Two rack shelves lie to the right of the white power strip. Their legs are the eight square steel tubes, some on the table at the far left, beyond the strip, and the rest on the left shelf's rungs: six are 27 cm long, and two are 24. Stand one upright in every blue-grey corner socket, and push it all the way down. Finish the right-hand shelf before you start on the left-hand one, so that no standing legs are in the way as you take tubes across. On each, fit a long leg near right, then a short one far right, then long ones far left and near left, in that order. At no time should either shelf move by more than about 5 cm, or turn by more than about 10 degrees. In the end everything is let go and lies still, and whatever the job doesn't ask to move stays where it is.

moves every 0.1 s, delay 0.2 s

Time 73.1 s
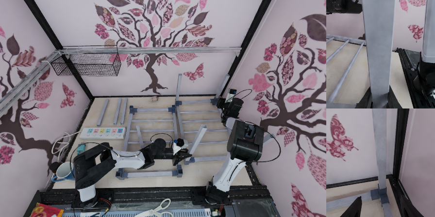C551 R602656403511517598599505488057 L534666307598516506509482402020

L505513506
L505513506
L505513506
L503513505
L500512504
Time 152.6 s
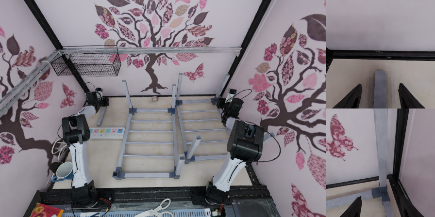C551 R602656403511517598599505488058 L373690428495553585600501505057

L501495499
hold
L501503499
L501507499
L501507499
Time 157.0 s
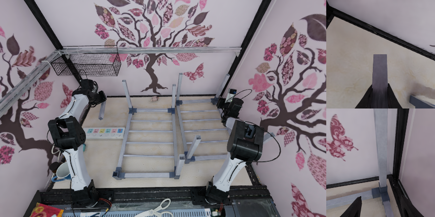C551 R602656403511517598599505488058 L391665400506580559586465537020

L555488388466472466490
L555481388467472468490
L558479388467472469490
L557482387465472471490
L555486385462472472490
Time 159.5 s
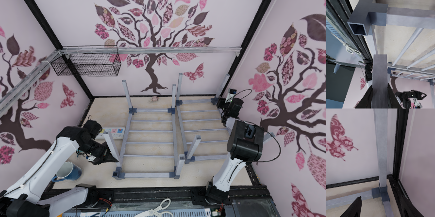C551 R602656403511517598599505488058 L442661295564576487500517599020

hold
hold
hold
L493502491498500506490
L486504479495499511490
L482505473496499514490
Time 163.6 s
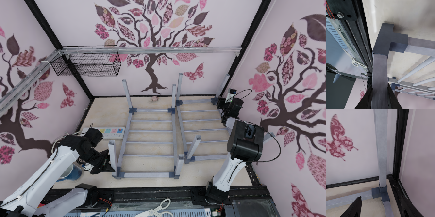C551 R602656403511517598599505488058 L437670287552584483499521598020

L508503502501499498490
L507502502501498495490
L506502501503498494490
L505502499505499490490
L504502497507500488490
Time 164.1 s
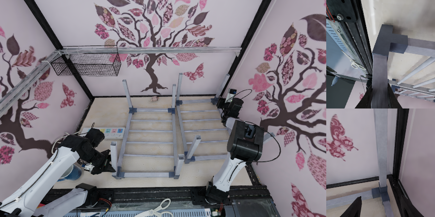C551 R602656403511517598599505488058 L437670286550585485498519598020

L502503495509500485490
L501504493510502484490
L501506492510503485490
L500509492509504486490
L501513492506504489490
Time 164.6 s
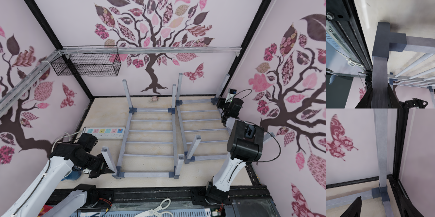C551 R602656403511517598599505488058 L436670285560580498496506600020

L502517492502504492490
L503517492501504495490
L504517493499503496490
L504513493498501496490
L504510493497501496490
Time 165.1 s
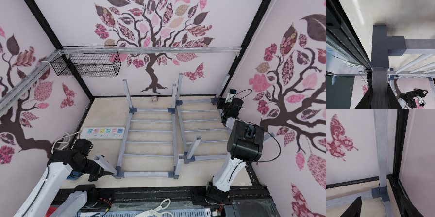C551 R602656403511517598599505488058 L435674285565576502500498600020

L504509493497500496490
L504508493496500496490
L504508493496500496490
L504507493496500496490
L504507493496500496490
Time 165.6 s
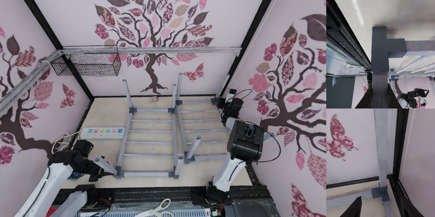C551 R602656403511517598599505488058 L435675285565576502500497600020

L504506493496500497490
L504506493496501497490
L504506493496501497490
L504506493496501497490
L504506493496501497490
L504506493496501497490
L504506493496501497490
L504506493496501497490
L504506493496501497490
L503502495497500498539
L502498497498500498539
L502494496497500498530
L502490491495500497500
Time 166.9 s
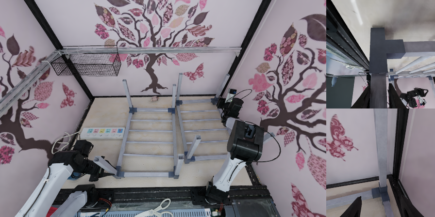C551 R602656403511517598599505488058 L435676287564576505500493600057

L502485489496504498500
L501482488498508499500
L499486484498514501500
L496491482497518503500
L491496481496523505500
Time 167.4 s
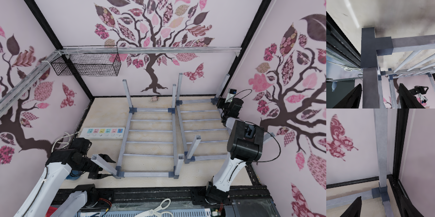C551 R602656403511517598599505488058 L433672288562578507505487599057

L487497482497525508500
L484497487500528510500
L482495490503530511500
L483487507509531512500
L485479522514530513500
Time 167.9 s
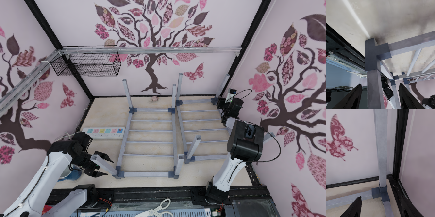C551 R602656403511517598599505488058 L427672290550586496534485593057

L493466537520514508500
L501459545523498503500
L500454544525481495500
L497453544525470489500
L492453540524465484500
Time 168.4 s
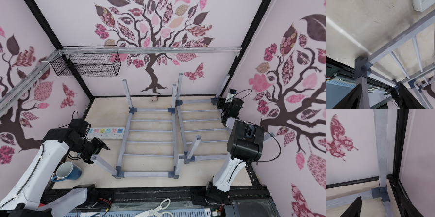C551 R602656403511517598599505488058 L422660308538591518549464579057

L490452539523464480500
L492460531519471479500
L494470524514477480500
L499486513507486483500
L503499506502493487500
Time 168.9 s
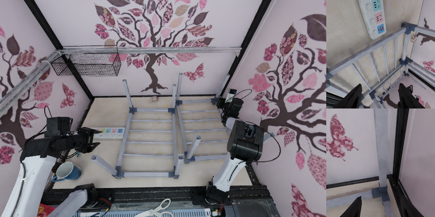C551 R602656403511517598599505488058 L415644321531573560508435575057

L507503501500498490500
L508502498500500492500
L509500497500502493500
L509500496500502494500
L509501496499503494500
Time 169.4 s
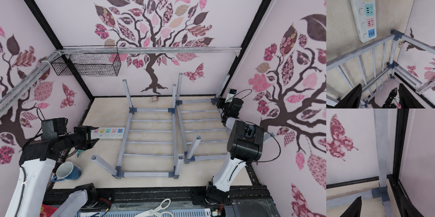C551 R602656403511517598599505488058 L413643323530569565497432573057

L509502496499503494500
L508502496499503495500
L506502497499502497500
L503500498
hold
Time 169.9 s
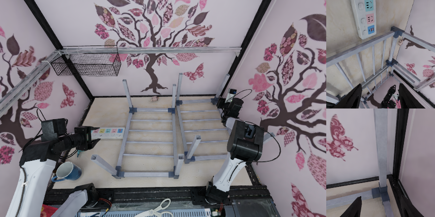C551 R602656403511517598599505488058 L415644323535568565496432574057

hold
hold
hold
hold
hold
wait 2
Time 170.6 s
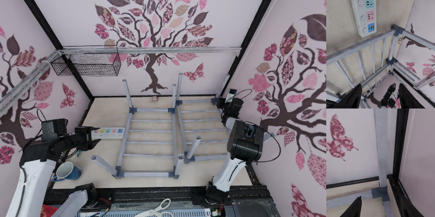C551 R602656403511517598599505488058 L416644322536568564495433574057

hold
hold
hold
hold
hold
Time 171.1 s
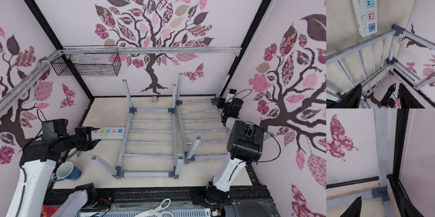C551 R602656403511517598599505488058 L416644322536568564495433574057

hold
hold
hold
hold
hold
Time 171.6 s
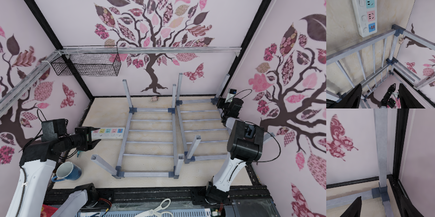C551 R602656403511517598599505488058 L416644322536568564495433574057

done
